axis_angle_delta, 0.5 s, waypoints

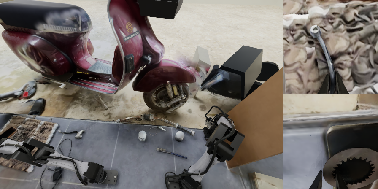R 291 -465 290, 1 -2 -100, -7 -100 2, 20. L 96 872 291, 17 52 -84, 96 -28 2, 10. Camera -101 -3 1146, 68 5 -74, 8 -100 1

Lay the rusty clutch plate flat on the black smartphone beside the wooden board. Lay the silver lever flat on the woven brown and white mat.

right position: 0.0 0.1 0.1; rotation: 0.92 0.38 0.06 0.4; gripper: 3.7
left position: -0.3 -0.1 -0.3; rotation: -0.67 0.71 0.24 0.7; gripper: 2.6
